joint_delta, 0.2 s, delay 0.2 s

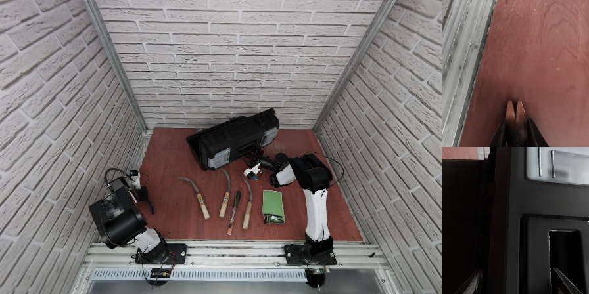R joints 15 130 54 88 -52 -88, 432 -51 146, 38 92 12, -16 -6 99, 70. L joints 40 86 28 3 17 25, 276 468 22, 60 11 -79, 18 -98 0, 22. Camera -129 75 878, 64 -1 -77, 0 -100 2

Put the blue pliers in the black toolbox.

R500500500500500500467 L389440590373492471478
